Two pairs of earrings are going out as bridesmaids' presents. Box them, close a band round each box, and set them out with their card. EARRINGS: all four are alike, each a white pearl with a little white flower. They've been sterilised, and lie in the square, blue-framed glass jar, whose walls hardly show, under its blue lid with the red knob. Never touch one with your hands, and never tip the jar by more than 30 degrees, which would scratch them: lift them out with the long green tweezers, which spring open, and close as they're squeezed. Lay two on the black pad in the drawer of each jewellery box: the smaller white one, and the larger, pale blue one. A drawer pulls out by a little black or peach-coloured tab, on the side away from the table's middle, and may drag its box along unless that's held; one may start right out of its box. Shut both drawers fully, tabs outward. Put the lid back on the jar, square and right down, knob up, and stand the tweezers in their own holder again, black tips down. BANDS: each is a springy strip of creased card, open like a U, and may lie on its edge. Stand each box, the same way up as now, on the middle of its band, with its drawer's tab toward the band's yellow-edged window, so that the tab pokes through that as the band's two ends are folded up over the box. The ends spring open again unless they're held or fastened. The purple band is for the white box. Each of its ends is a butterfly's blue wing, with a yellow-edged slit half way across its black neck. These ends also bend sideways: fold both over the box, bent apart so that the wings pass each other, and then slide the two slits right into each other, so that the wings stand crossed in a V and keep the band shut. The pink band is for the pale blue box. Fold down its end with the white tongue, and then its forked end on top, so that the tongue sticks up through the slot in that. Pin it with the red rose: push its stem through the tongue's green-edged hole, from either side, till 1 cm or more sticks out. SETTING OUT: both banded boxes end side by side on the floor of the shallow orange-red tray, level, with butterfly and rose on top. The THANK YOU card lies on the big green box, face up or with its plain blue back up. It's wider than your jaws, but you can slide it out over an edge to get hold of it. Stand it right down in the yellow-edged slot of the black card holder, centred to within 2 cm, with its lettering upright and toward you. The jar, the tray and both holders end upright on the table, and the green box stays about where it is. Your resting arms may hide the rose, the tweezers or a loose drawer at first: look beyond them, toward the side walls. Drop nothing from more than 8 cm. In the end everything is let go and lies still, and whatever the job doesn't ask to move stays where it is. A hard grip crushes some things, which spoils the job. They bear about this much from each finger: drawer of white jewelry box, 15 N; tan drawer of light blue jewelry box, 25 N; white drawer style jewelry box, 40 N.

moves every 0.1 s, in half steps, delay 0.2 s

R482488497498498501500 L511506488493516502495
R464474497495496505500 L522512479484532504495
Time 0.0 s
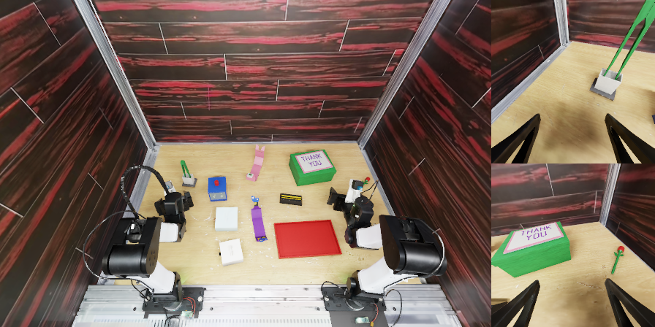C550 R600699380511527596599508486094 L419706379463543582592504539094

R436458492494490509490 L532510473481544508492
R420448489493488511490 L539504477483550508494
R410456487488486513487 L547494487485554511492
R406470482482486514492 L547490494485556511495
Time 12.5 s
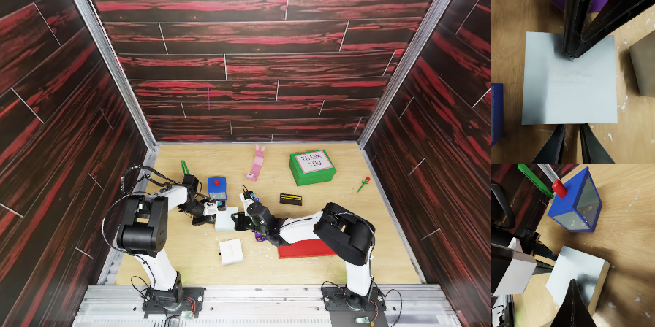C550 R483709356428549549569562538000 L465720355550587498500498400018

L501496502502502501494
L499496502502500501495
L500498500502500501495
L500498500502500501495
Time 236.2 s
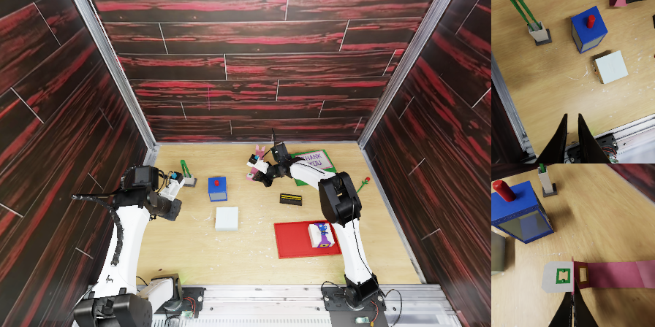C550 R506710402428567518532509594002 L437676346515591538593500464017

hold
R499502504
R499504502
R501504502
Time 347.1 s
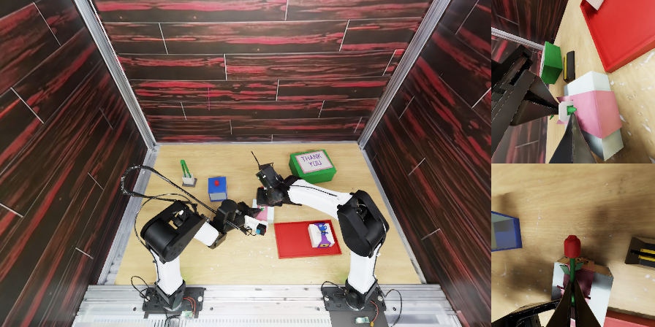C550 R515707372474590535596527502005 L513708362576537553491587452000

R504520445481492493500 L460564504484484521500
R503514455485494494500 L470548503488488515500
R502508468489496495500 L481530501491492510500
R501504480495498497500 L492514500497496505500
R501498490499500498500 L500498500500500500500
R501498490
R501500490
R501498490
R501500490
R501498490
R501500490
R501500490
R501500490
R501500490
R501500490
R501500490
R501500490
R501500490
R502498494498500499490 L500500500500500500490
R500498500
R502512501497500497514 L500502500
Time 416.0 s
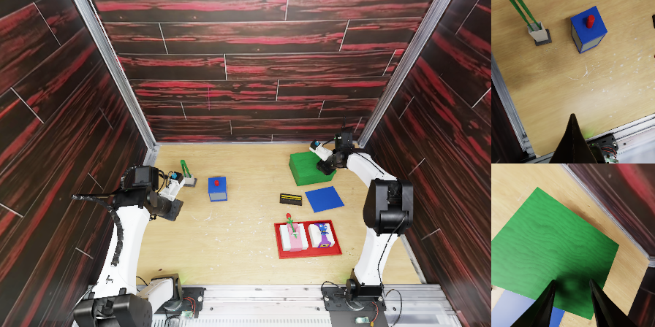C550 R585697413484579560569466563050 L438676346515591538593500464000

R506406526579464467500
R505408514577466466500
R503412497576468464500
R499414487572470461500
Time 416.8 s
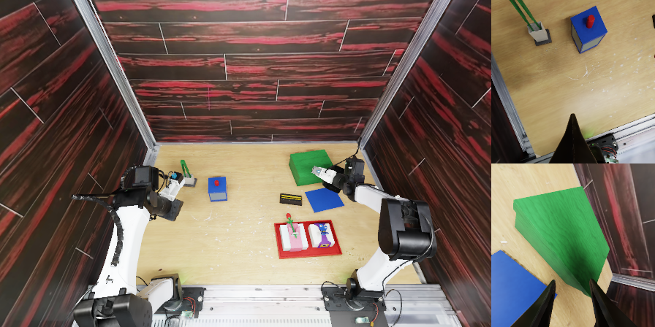C550 R587701397482561577536432563050 L438676346515591538593500464000

R494372492589468459500
R491382487589468459500
R491426485582470462500
R489464487578472464500
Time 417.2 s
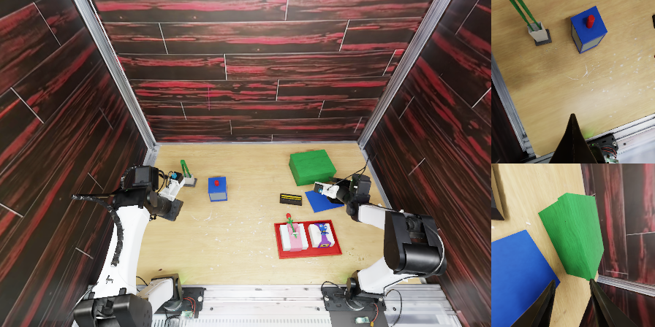C550 R588701387480549585517416552050 L438676346515591538593500464000

R489482501570476471500
R488482513564482475500
R491432535565486482500
R494426531551490486500
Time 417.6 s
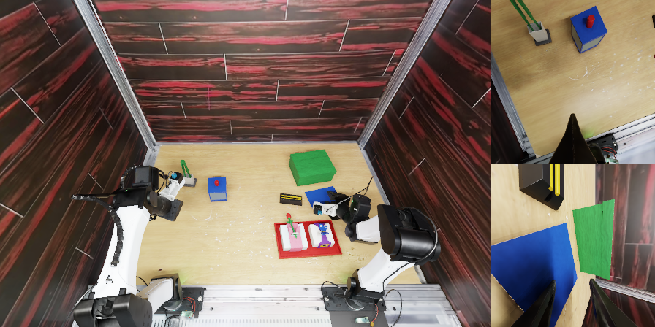C550 R587713381475537589502408539049 L438676346515591538593500464000

R495416528544494491500
R497402528544494491500
R497404528543494493500
R497408528541496492500
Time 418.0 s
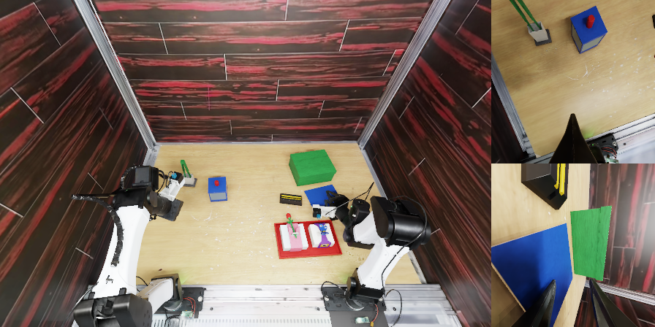C550 R587712381475533591499406534049 L438676346515591538593500464000

R497408528541496494500
R497410528539496494500
R497410528539496494500
R497410528539496494500
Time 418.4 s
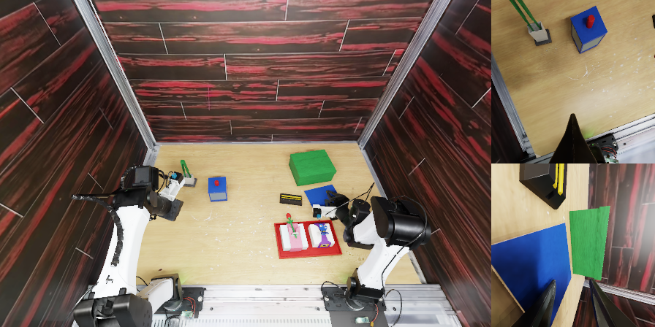C550 R587711381475533591499406533049 L438676346515591538593500464000

R497412528539496494500
R497412528539494494500
R497412528539496494500
R497412528539496494500
R495412528539496494500
R497412528539496494500
R497412528539496494500
R497412528539496494500
R495412528539496494500
R495412528539496494500
R495416528536496495500
R495422526535496495500
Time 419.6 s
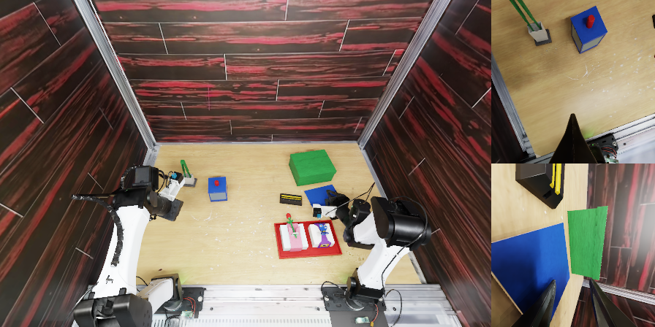C550 R587710381475531592498405532049 L438676346515591538593500464000

R495424526535496495500
R495424526535496495500
R495424526535496495500
R496426524532496496500
R496428524532496496500
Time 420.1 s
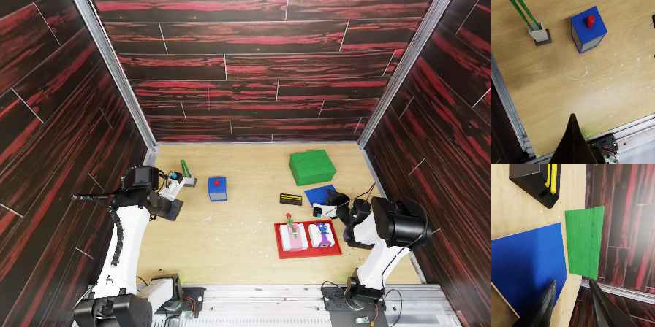C550 R587710381475530592498405531049 L438676346515591538593500464000

R496430524530496495500
R496432524530496495500
R494434521530496495500
R494434521528496495500
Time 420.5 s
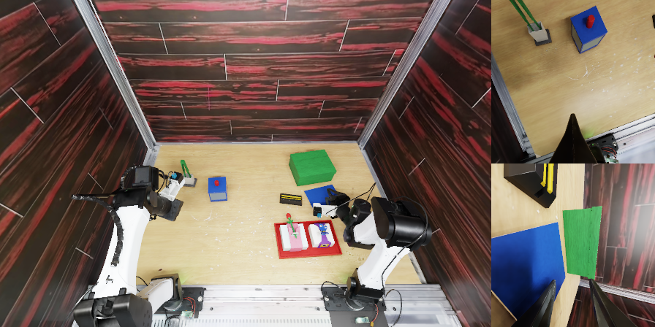C550 R587708382475529593498404529049 L438676346515591538593500464000

R494436521528496495500
R496436522528496497500
R496440522528496497500
R494438521528496497500
R494438521528496497500
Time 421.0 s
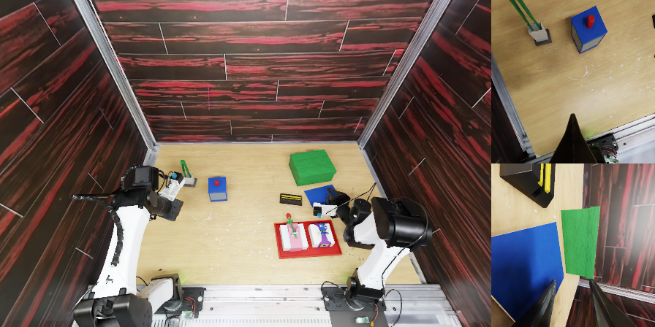C550 R587708382475528593497404528049 L438676346515591538593500464000

R494440521526496496500
R496440522526496496500
R496440522526496496500
R494440521526496496500
R494440521526496496500
R494440521526496496500
R497440520526496496500
R500500500500500500500
R500500500
hold
R499490504506500500500
R500480506511500499500
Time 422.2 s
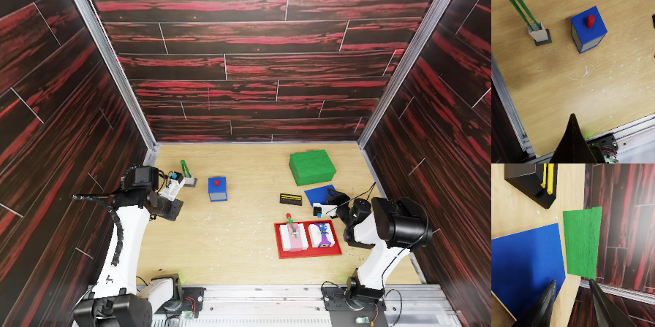C550 R587710381475532591498405532049 L438676346515591538593500464000

R500478506511500497500
R500478506511500497500
R502456509511500497500
R504436509511500499500
R503416511513500497500
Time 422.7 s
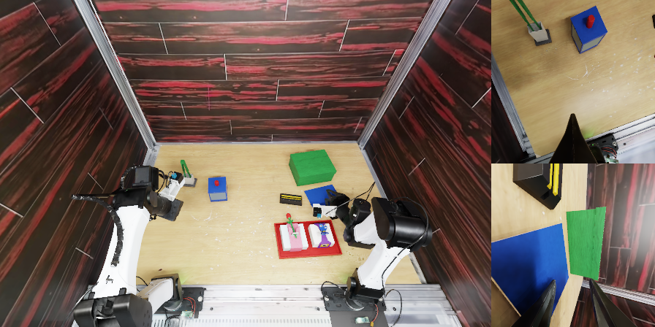C550 R587710381475533591498406533049 L438676346515591538593500464000

R507412514513500497500
R507420514503500497495
R508426510493500496495
R507428506477500492500
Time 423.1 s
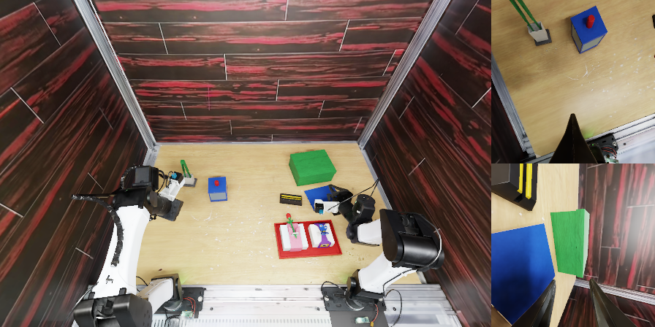C550 R587697382475530592497405530046 L438676346515591538593500464000

R506436502464502488500
R505458495452504487500
R504482485444504485500
R502504478438504486500
